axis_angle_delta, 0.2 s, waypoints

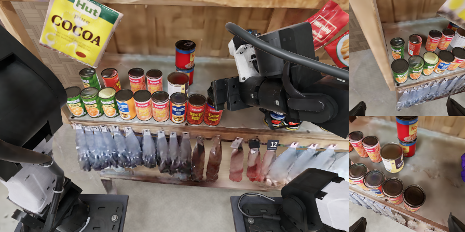R 247 -108 181, 78 28 -57, 33 -94 -1, 87. L 203 355 222, 84 -26 -48, -29 -96 1, 86. Camera -129 12 494, 67 1 -74, 2 -100 0

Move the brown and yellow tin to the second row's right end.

right position: -1.2 -2.6 3.4; rotation: 0.10 -0.47 -0.88 7.4; gripper: 8.8
left position: 0.0 0.0 0.0; rotation: -0.22 -0.94 0.28 0.1; gripper: 8.6
